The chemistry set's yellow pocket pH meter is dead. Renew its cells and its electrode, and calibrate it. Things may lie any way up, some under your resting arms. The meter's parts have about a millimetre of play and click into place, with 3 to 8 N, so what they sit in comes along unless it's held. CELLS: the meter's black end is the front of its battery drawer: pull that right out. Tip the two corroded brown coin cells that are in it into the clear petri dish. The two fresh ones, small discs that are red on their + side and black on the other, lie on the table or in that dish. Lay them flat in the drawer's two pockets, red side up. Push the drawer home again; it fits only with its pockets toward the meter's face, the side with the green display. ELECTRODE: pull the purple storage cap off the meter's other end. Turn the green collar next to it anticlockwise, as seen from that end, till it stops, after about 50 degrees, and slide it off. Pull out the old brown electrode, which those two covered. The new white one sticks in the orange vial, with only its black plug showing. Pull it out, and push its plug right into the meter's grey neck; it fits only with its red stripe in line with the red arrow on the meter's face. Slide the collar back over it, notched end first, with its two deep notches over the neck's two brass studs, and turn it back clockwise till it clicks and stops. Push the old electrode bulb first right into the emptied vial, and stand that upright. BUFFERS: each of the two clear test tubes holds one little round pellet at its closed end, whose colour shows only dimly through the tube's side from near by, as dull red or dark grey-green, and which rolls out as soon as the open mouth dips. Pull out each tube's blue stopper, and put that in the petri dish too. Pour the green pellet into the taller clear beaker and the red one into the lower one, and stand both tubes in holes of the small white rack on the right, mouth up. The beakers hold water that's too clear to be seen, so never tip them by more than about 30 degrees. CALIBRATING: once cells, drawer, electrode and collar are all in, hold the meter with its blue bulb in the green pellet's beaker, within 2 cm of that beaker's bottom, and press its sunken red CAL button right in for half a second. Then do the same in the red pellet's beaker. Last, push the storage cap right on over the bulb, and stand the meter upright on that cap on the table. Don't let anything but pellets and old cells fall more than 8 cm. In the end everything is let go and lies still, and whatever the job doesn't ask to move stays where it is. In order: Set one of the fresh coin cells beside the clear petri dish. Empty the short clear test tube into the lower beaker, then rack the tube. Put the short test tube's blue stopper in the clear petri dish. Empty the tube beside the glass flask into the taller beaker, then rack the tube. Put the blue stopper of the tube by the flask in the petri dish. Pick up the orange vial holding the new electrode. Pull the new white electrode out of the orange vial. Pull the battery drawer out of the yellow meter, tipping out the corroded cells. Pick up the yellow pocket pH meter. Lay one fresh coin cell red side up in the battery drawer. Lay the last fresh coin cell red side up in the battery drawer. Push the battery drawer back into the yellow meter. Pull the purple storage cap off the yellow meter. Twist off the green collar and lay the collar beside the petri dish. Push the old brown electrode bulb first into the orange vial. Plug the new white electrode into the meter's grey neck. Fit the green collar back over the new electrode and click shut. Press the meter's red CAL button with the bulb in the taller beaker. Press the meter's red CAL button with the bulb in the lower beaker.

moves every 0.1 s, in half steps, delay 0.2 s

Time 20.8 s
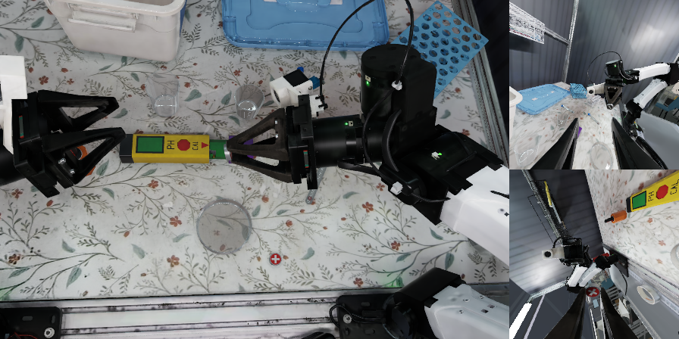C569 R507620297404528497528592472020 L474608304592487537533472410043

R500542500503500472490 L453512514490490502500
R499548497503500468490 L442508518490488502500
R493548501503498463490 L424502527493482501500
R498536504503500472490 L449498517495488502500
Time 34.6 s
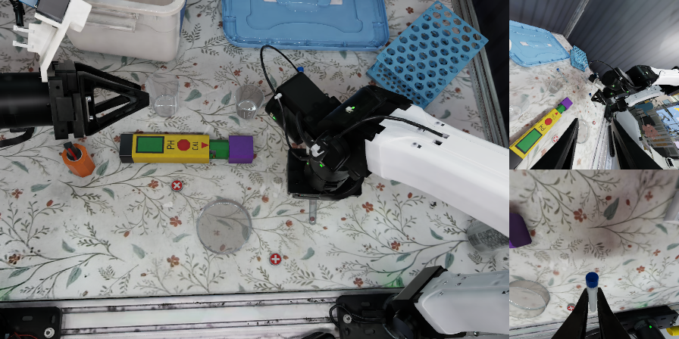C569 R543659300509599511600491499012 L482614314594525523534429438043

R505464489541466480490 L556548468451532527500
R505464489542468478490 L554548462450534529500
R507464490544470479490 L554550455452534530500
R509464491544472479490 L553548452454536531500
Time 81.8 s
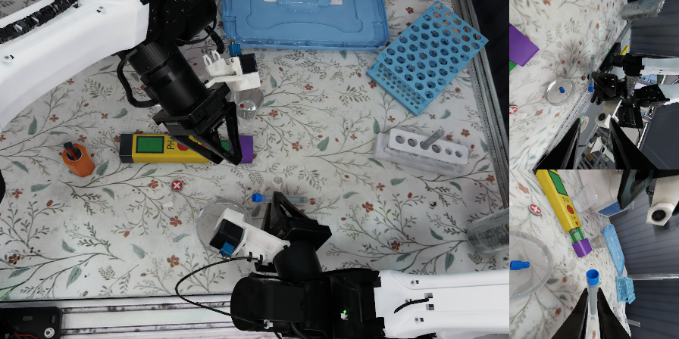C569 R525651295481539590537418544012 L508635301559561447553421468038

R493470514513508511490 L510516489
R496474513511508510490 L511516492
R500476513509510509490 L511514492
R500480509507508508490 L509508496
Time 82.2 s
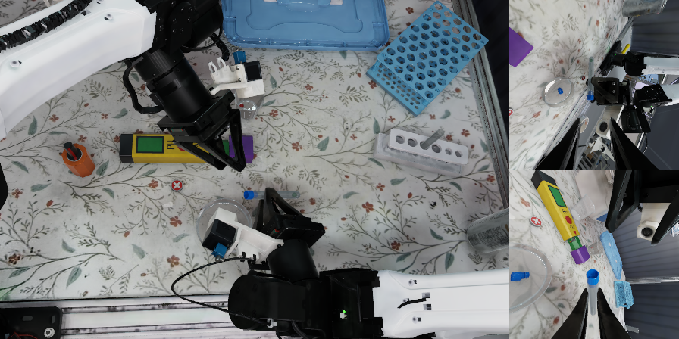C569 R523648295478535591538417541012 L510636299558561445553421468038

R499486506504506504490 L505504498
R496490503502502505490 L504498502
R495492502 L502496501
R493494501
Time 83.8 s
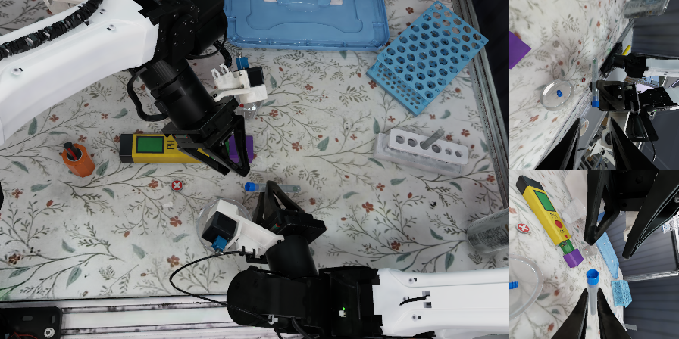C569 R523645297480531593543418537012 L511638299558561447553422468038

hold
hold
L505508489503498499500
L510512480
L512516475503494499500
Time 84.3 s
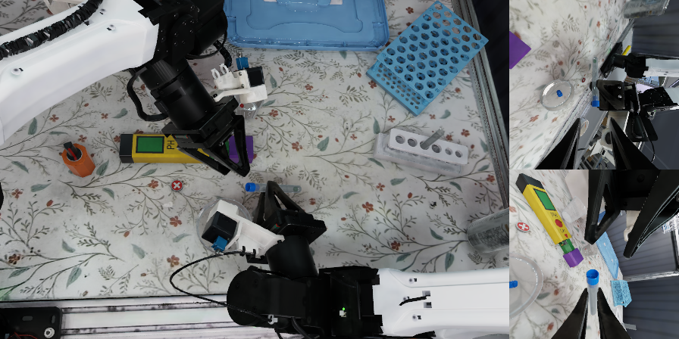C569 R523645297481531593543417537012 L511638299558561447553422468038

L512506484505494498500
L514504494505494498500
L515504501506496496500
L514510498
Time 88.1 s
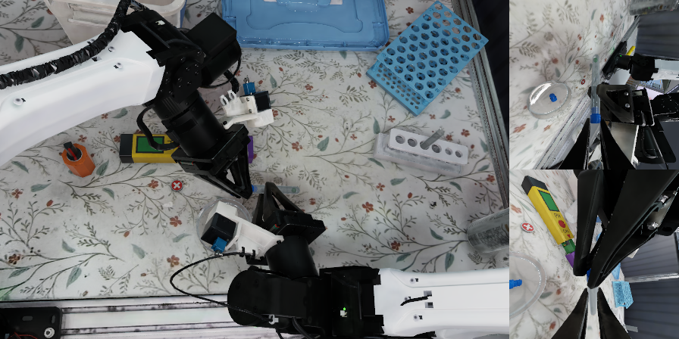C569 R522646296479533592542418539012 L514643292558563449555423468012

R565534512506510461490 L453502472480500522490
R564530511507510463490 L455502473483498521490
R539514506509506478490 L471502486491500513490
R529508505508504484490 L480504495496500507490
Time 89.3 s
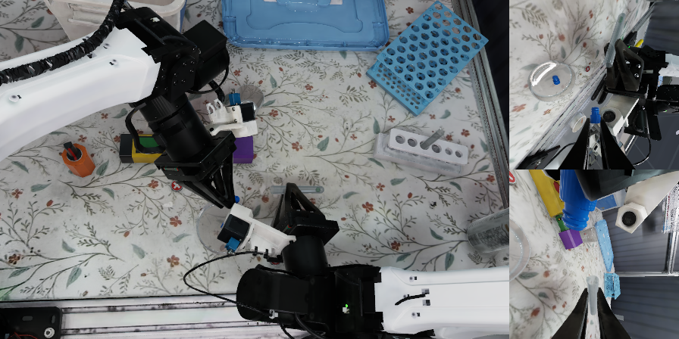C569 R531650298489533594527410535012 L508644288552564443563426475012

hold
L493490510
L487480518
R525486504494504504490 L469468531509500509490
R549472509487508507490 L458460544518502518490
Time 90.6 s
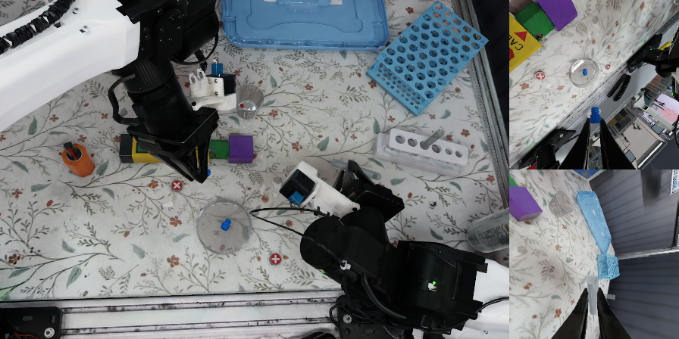C569 R554641305505541591542416535012 L498639296535582455575447461012

R534454535492504498490 L521558481526496533490
R530448538496504498490 L525560481527496531490
R517434542504506497490 L529564481529496532490
R505420545510510498490 L530572479529494532490
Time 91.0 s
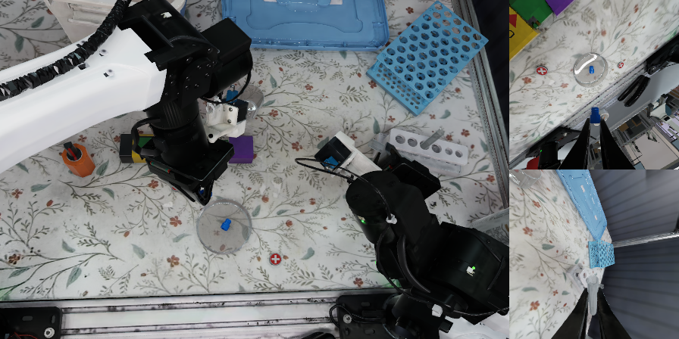C569 R566636310519545587543416534012 L499644289520591464581464453012

R494418544513508500490 L529570483527494531490
R484410541520512501490 L522570491524492532490
R483408534524516501490 L516568499521492530490
R479406528526516502490 L510562503520492528490
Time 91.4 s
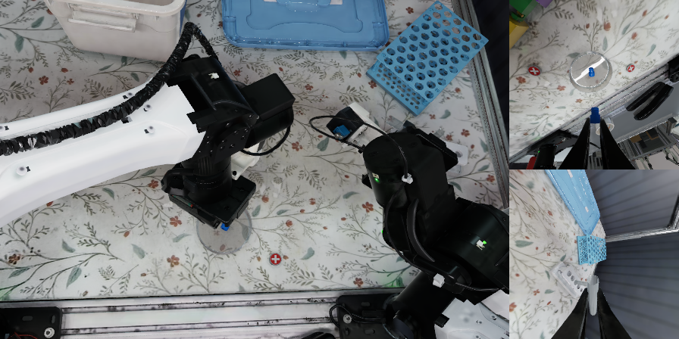C569 R569628316528544585540414532012 L503651284506597475583481448012

R480420522525514504490 L510550503516494521490
R488444510519510507490 L511548505513494515490
R496460504515506510490 L510548507508496511490
R494470504511504510490 L507550508505496507490
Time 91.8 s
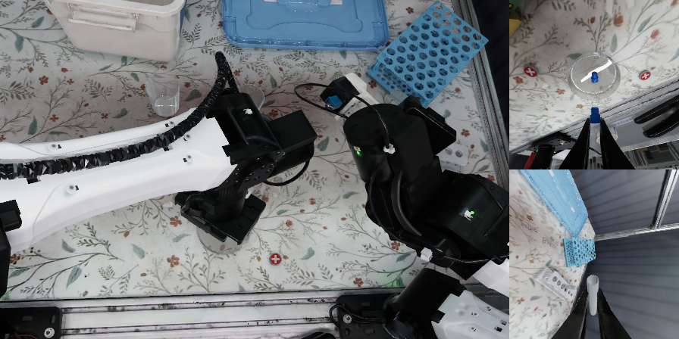C569 R567619320536537586537410523012 L504657282495598482585494448012

R492476503509500509490 L506550505505496507490
R489476504509500509490 L505548503504496506490
R489478504508498511490 L505544503504498506490
R492480503508498511490 L506542501502498505490
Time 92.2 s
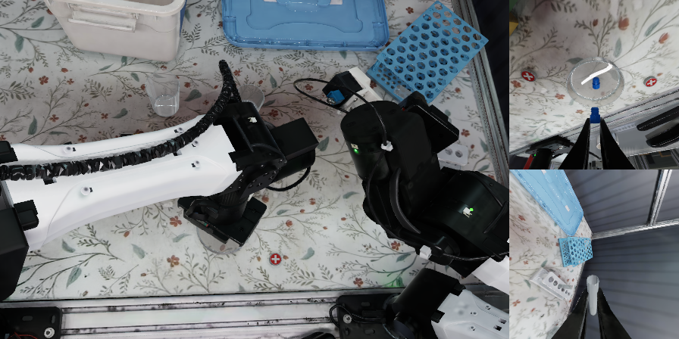C569 R568617320539535585537409520012 L504661283494599484585496448012

R495486502505500507490 L504542500501498507490
R495490502504500506490 L504540500501498507490
R495494502 L503538499501498507490
L503534499501498507490
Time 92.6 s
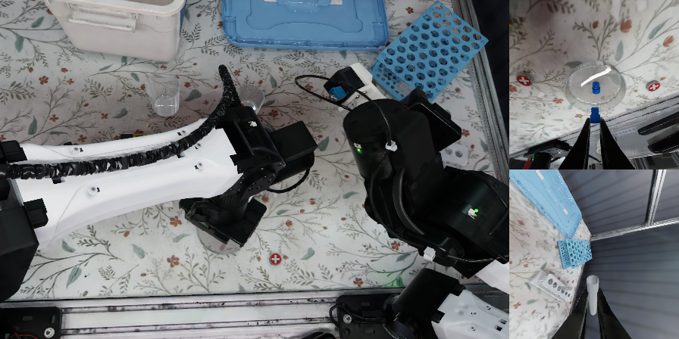C569 R567615320538534586539410518012 L505663283495599484586496448012

L503530499502498505490
L503528499502498505490
L501528498501498507490
L503526499501498507490
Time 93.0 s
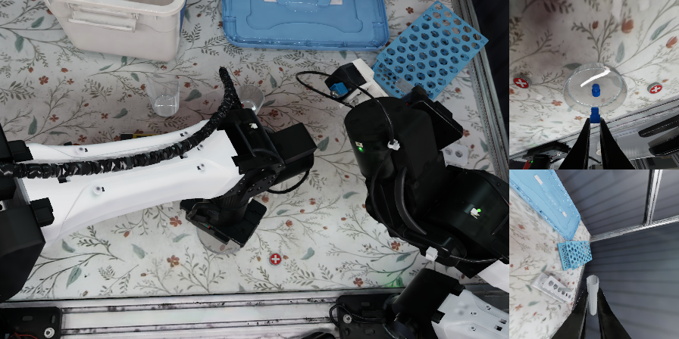C569 R567614320537533587541410517012 L505664283495599484586496448012

L503522499502498505490
L503514499
L504504502
hold
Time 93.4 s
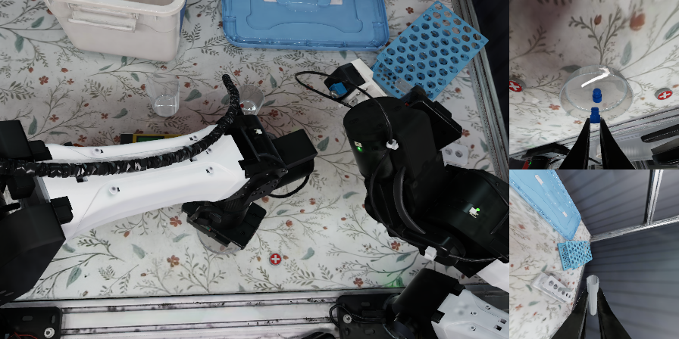C569 R566614320537533587541410517012 L505667283492598484586499449012

hold
hold
hold
L498500499499500502518
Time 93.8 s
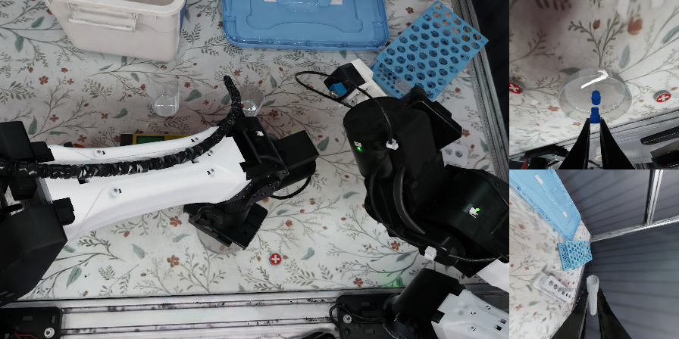C569 R566614320537533587541410517012 L505668283492599485586499449012

L498500499499500502518
L498500499499500502514
hold
hold
hold
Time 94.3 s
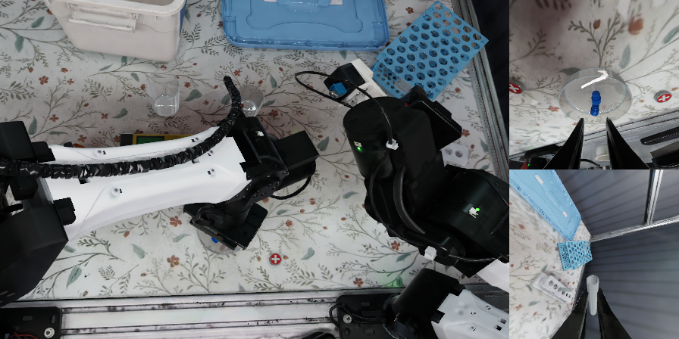C569 R566614320537533587541410517012 L505668283492599485586499449028

R469474513494492504490 L498474499
R435446528489486508490 L500450500
R415434536488482512490 L495436493504502496500
R414448533485482513490 L486432484509504491500
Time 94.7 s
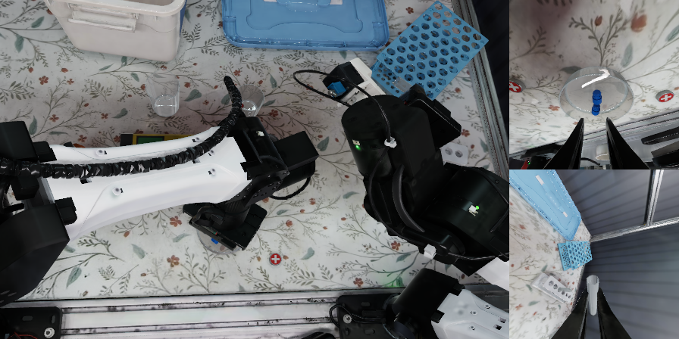C569 R565612321536534587541411518012 L505667283491598484586500449028

R428474524480482508490 L475432474512506490500
R426488523481482506490 L461438461519508485500
R420496525482480505490 L455450455522510482500
R418504526484480505490 L452462454526510479500
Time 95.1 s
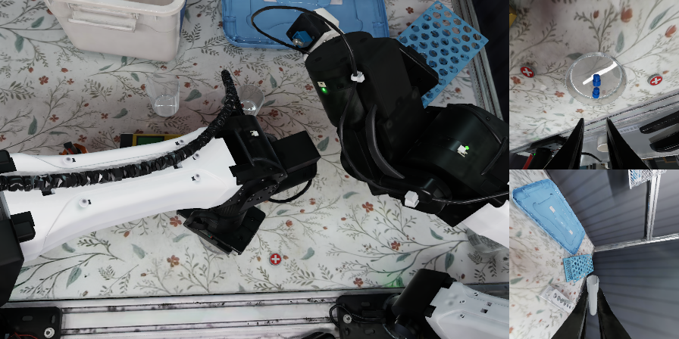C569 R551603328528540587543414526012 L503660280493599488585500447028

R416514525485482504490 L462472459529510474500
R416522525487484503490 L469480464530510470500
R415528523489484504490 L470486465530508470500
R418536522492486503490 L472486466530508470500
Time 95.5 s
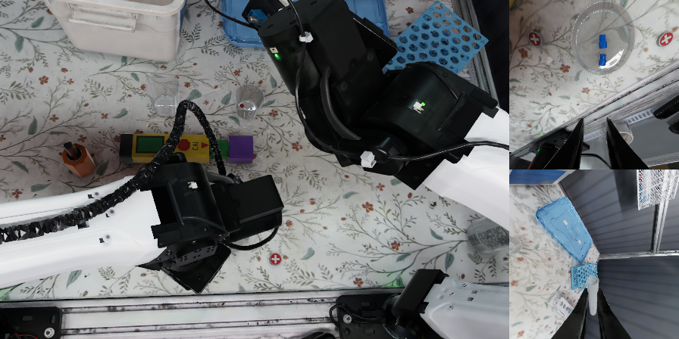C569 R538603333521546586541416535012 L492655270497600498581501441028

R418536522494488504490 L475486465531508469500
R418536522497488505490 L475484465531506469500
R420538521497490505490 L490486484521502475500
R421542519500492504490 L507486504514496480500
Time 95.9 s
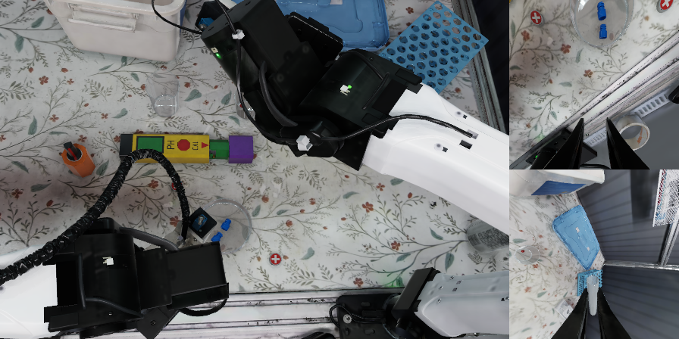C569 R526611337517550585536416542012 L483655261506599511575502434028

R421542519501494503490 L519490516509494487500
R424546518503494504490 L518494513506496487500
R428546515504496502490 L515494510505496489500
R432542515506498501490 L515494510505498489500
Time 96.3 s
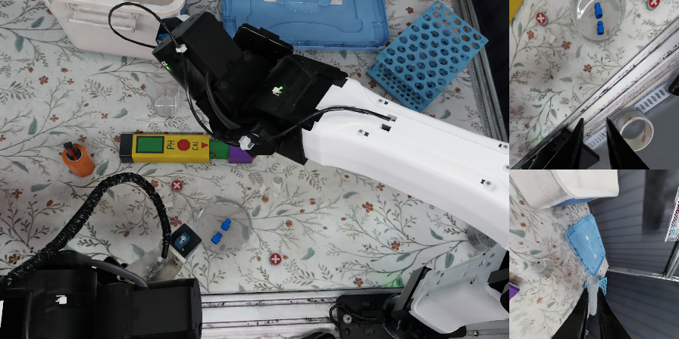C569 R514621339515552584531417546012 L481654259512598516574502433028

R432542515507500499490 L512494508504498491500
R435544514508502497490 L508494506504498493500
R438544512509502496490 L505496503
R444542510509504496490
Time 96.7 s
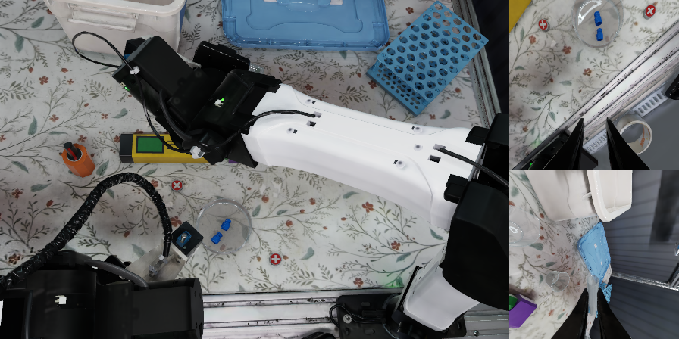C569 R503631340514552584527416547012 L483654259515597518575501434028

R454536508508504497490
R461528507507504499490
R470520507507504499490
R476514508507504499490
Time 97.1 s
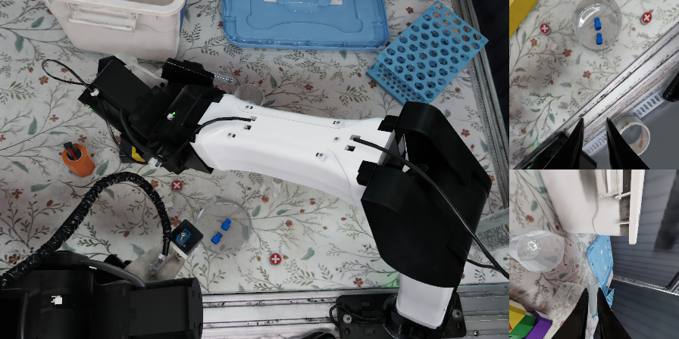C569 R494641341515550585524414546012 L483653260516597519576500435028

R486514506506504501490
R495514506504504500490
R499512506
R500514504
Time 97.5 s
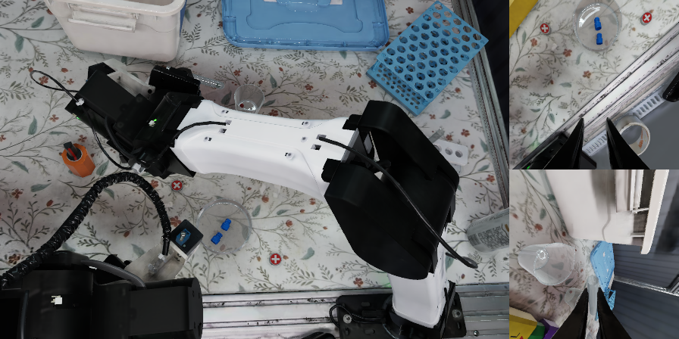C569 R490645341516549586523414545012 L483653260516597519576500435028

R501518503
R503520504
R504520502
R506516501
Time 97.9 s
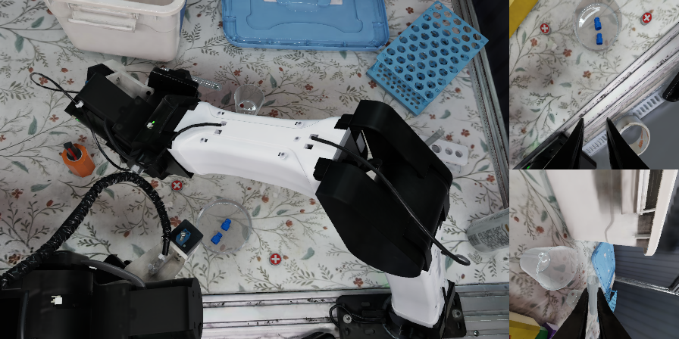C569 R489646341516548586525414544012 L483653260516597519576500435028

R509514500
R510514498
R510514498
R512514499
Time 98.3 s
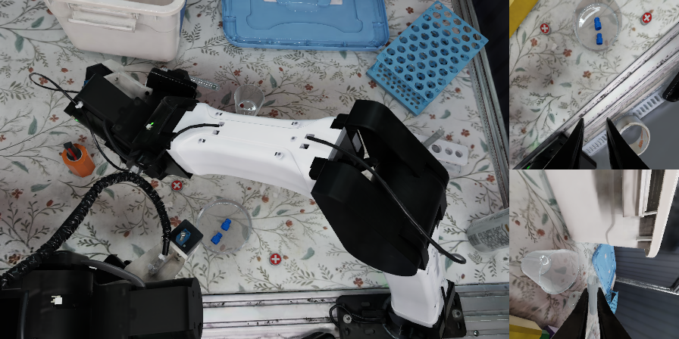C569 R489647342515548586526414543012 L483653260516597519576500435028

R509512500
R506508501
hold
hold
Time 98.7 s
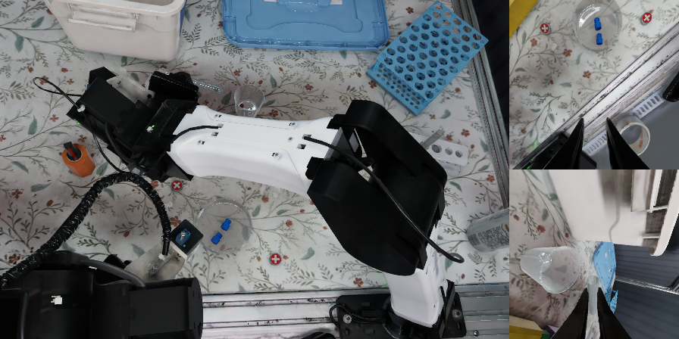C569 R490648341517548586524413543012 L483653260516597519576500435028

hold
hold
R501496498499500488490
R499494497498500477490
R499494497497500465490
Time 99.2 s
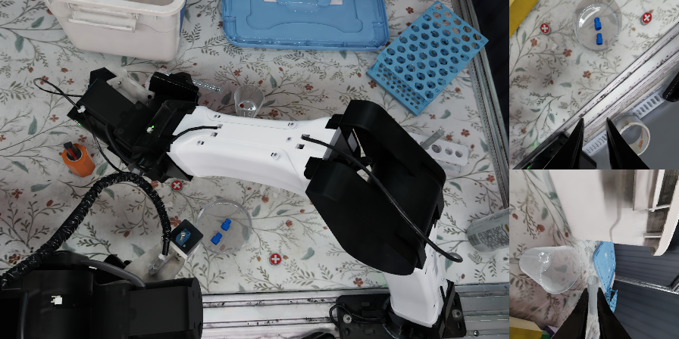C569 R490649341517547586524413543012 L483653260516597519576500435028

R497490496495498460490
R501490494494498454490
R505492494492498449490
R507492495492500445490
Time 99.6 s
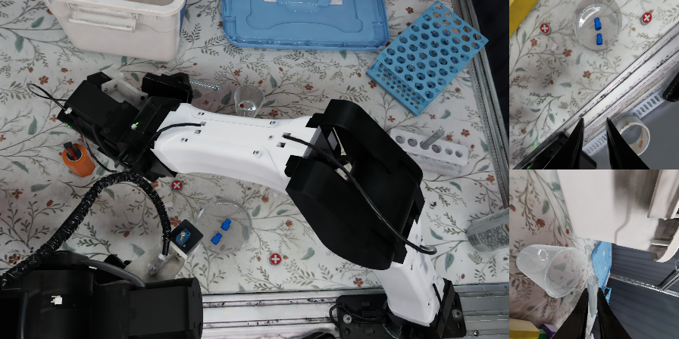C569 R489649342524545586513411543012 L483653260516597519576500435028

R511494492493498443490
R513492491493498443490
R513490491492498445490
R513486493494498450490
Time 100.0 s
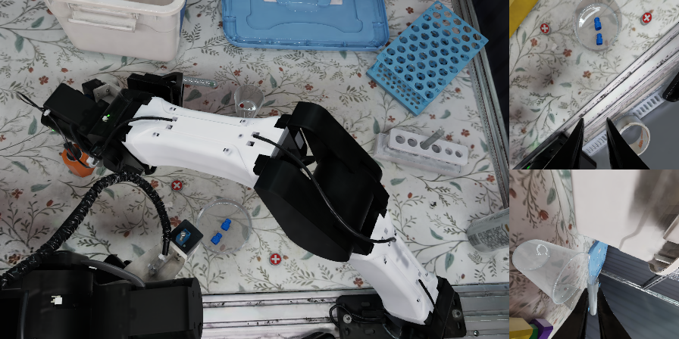C569 R487650342533541585495411545012 L483653260516597519576500435028

R513484493494500454490
R516484490495500466490
R513484491496500476490
R514484489497498483490
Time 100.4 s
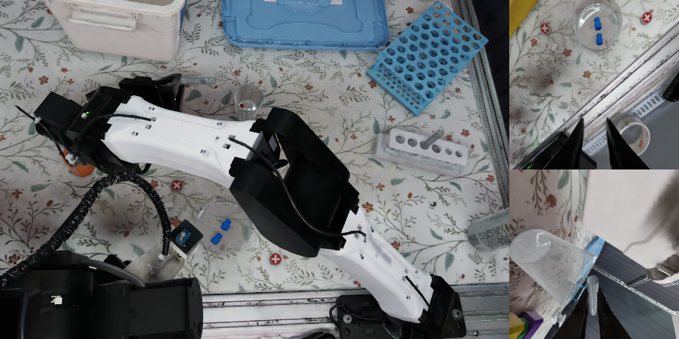C569 R487651342540537584479414547012 L483653260516597519576500435028

R508484493497498487490
R505486494498498490490
R505486494498498490490
R504488496499498493490
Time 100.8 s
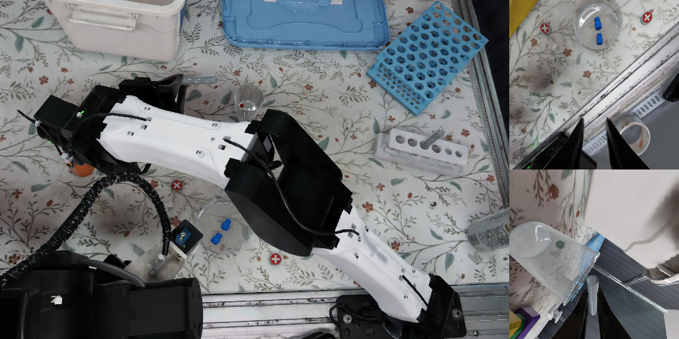C569 R488651342542535584474416548012 L483653260516597519576500435028

R502488496
R501490498
R500490500
R500492500
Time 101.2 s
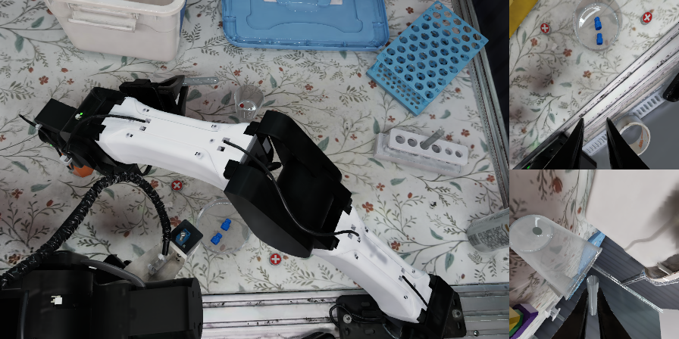C569 R488650341543534584471418548012 L483653260516597519576500435028

R499492502
R499492502
R499492502
R499494502
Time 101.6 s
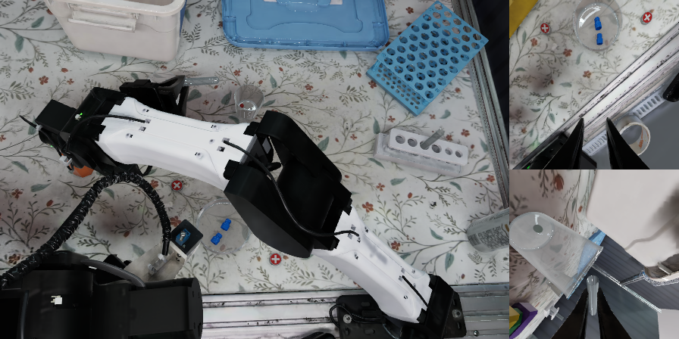C569 R489650341543534584469418549012 L483653260516597519576500435028

R499494502
R499494502
R499494502
R499494502
R500494500
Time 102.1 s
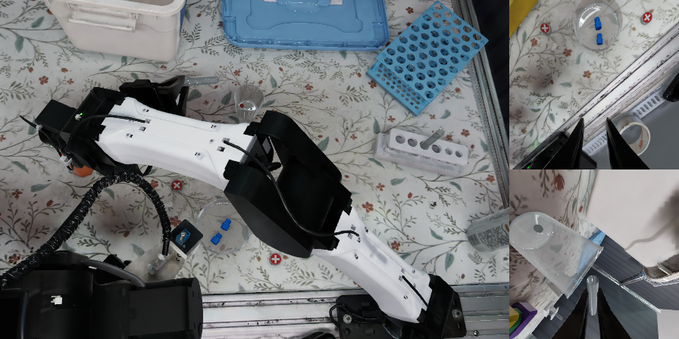C569 R489650341543534584469418549012 L483653260516597519576500435028

hold
hold
hold
hold
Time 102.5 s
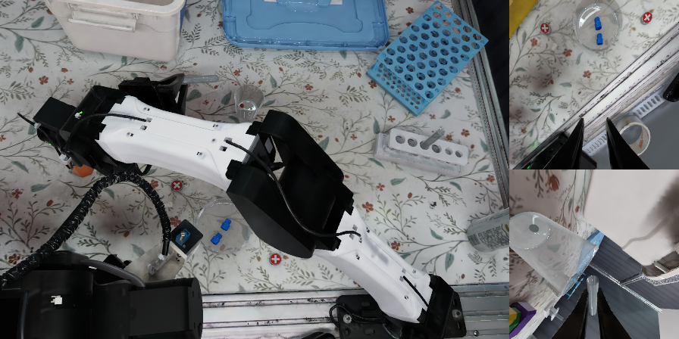C569 R488649341543534584470418548012 L483653260516597519576500435028

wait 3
R512488499503504504490 L478488518504504493530
R523472498505506507490 L454476533507506486530
R530462499508506511490 L446468540509506482516
R548456497513510518490 L443472543513512478500
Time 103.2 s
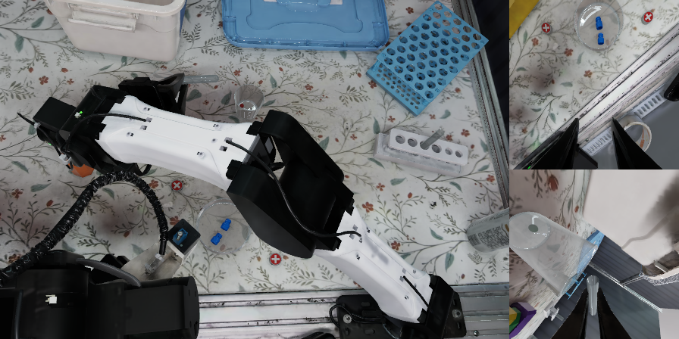C569 R489649341543534584471417548012 L481653261518596520576499435050

R558458495520512528490 L441484542516518477500
R550470498520512528490 L451496531515520483500
R553472502523514534490 L459494533518524478500
R555472503528516538490 L460496536520526474500
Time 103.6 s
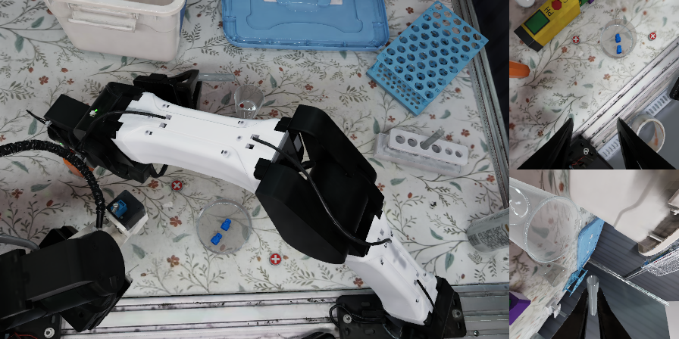C569 R496641339543533584479413544012 L469648269531591527576493436058

R544482502522514531490 L473500527514522480500
R547478503525516535490 L488494521515528479500
R553476502530516539490 L497494519515534479500
R572476495530518542490 L486498529518528473500
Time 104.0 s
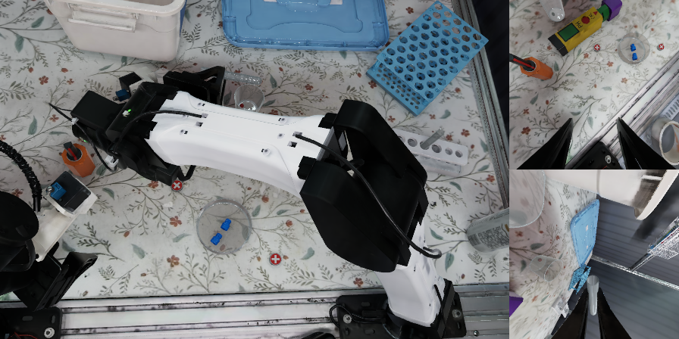C569 R504636338543530585494407536012 L459649275540585534575491434058

R573470496535518546490 L491494527523532471500
R570472499536520549490 L501492525526540470500
R567478500538520550490 L503490526529542468500
R567484500536520549490 L502490532534542468500
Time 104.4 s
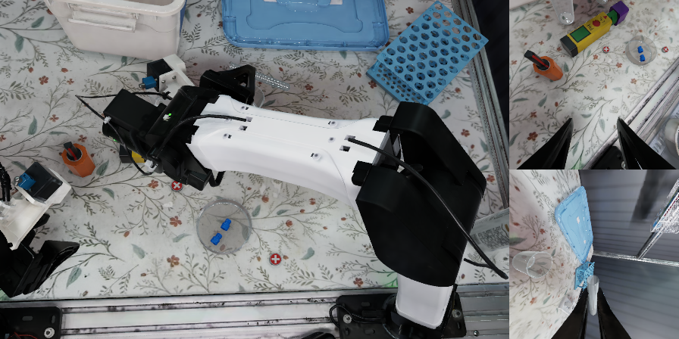C569 R516632336544527585513404524012 L452652280546580538575488435058

R568488498536520549490 L502494537537544465500
R568488498536518549490 L499496547546544462500
R568490498538518550490 L493494564555540461500
R568494498537518547490 L490494578565536459500
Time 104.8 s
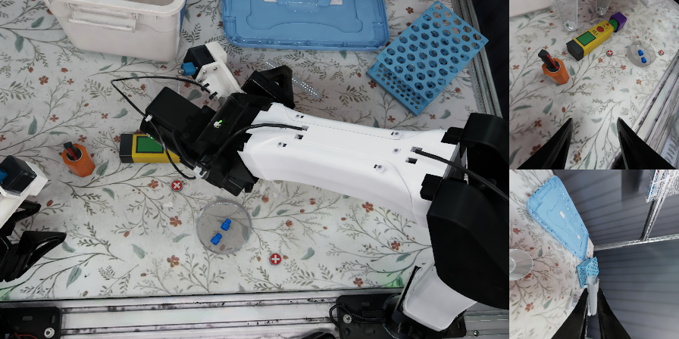C569 R528628334547524585535407507012 L447656284558572538569482430058

R564494501538520550490 L489492590573532460500
R563498500538520550490 L491492598579528463500
R563502500538518550490 L490488609580522466500
R564506498538518550490 L493484613580516470500
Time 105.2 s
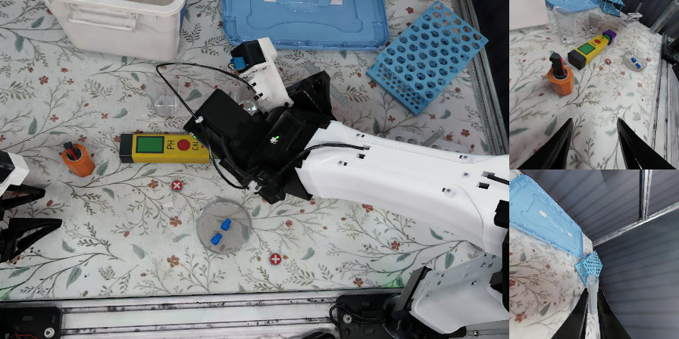C569 R541627331550521584554416489012 L444661291576553536555475420058

R563506500538518550490 L498484608573512469500
R562506502538518550490 L506488577556508477500
R562508502538518550490 L511492555542504483500
R559512503538516550490 L507484535531500487500
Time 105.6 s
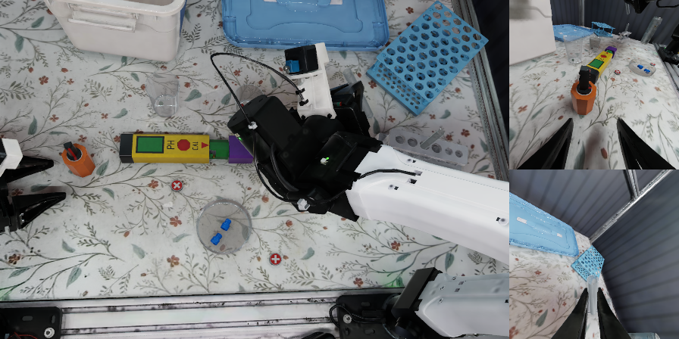C569 R554627329553519583568432472012 L443665304585534540546489412058

R556516503539514553490 L508482520521500486500
R556520503539514553490 L505478513514500485500
R553522506538510554490 L507480508510502485500
R551526510538508554490 L509480504508504484500
